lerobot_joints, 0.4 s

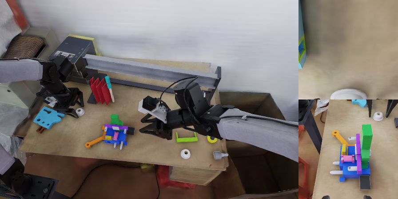R joints 49 104 65 -2 -39 -26, 227 26 131, -8 86 -50, 100 7 -5, 34. L joints -6 103 63 -48 16 -95, 308 325 17, 0 -26 -97, 100 -3 0, 54. Camera -49 -39 673, 57 10 -81, 17 -99 0
{"right_j1.pos": 48.6, "right_j2.pos": 103.8, "right_j3.pos": 65.4, "right_j4.pos": -1.6, "right_j5.pos": -38.9, "right_j6.pos": -25.9, "right_grip.pos": 37, "left_j1.pos": -6.3, "left_j2.pos": 103.3, "left_j3.pos": 63.3, "left_j4.pos": -47.6, "left_j5.pos": 15.5, "left_j6.pos": -94.9, "left_grip.pos": 59}

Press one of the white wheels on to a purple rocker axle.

{"right_j1.pos": 48.6, "right_j2.pos": 103.8, "right_j3.pos": 65.4, "right_j4.pos": -1.6, "right_j5.pos": -38.9, "right_j6.pos": -25.9, "right_grip.pos": 37, "left_j1.pos": -6.4, "left_j2.pos": 103.3, "left_j3.pos": 63.2, "left_j4.pos": -47.1, "left_j5.pos": 15.5, "left_j6.pos": -95.2, "left_grip.pos": 55}
